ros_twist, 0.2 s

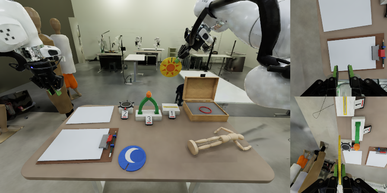R 667 -185 419, 22 48 -85, -97 7 -21, 6. L 415 440 304, 18 0 -98, 2 -100 0, 22. Camera -87 5 555, 89 0 -46, 1 -100 1

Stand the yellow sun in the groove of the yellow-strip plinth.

right_twist: {linear: {x: 0.084, y: -0.024, z: -0.151}, angular: {x: 0.02, y: 0.23, z: 0.05}}
right_gripper: {position: 0.000}
left_twist: {linear: {x: 0.000, y: 0.000, z: 0.000}, angular: {x: 0.00, y: 0.00, z: 0.00}}
left_gripper: {position: 0.022}
